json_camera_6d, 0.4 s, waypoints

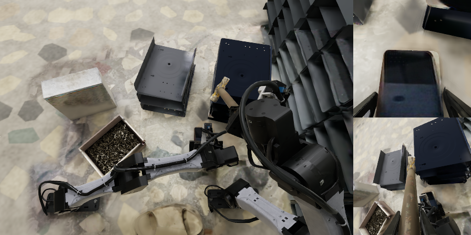R 160 -16 538, -10 -46 88, 90 34 28, 24. L 121 109 892, 3 -29 96, 100 1 -2, 91. Camera 875, 1 -40 -91
{"right": {"position": [0.160, -0.016, 0.538], "rotation": [0.430, -0.821, -0.376, 0.897, 0.341, 0.282], "gripper": 0.024}, "left": {"position": [0.121, 0.109, 0.892], "rotation": [0.002, -0.957, -0.289, 1.000, 0.009, -0.025], "gripper": 0.091}}

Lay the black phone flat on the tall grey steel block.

{"right": {"position": [0.160, -0.016, 0.537], "rotation": [0.430, -0.821, -0.376, 0.897, 0.341, 0.281], "gripper": 0.000}, "left": {"position": [0.117, 0.115, 0.894], "rotation": [0.021, -0.954, -0.299, 1.000, 0.026, -0.011], "gripper": 0.048}}
